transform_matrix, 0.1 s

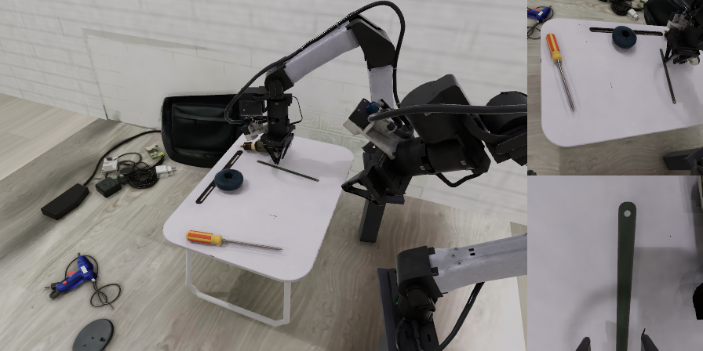R 311 -213 44, -5 0 -100, -34 -94 2, 29. L 140 146 290, 64 -49 -59, -42 -87 27, 90. Camera 235 687 679, 11 -78 -61, -99 -14 0
right matrix: 0.940 -0.338 -0.051 0.311 -0.339 -0.941 -0.001 -0.213 -0.048 0.018 -0.999 0.044; gripper: 0.029
left matrix: 0.646 -0.415 0.640 0.140 -0.073 -0.869 -0.489 0.146 0.759 0.270 -0.592 0.290; gripper: 0.090

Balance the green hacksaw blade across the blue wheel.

right matrix: 0.929 -0.370 -0.016 0.312 -0.370 -0.929 0.006 -0.218 -0.017 0.001 -1.000 0.051
left matrix: 0.647 -0.416 0.639 0.140 -0.075 -0.869 -0.490 0.146 0.759 0.269 -0.593 0.290
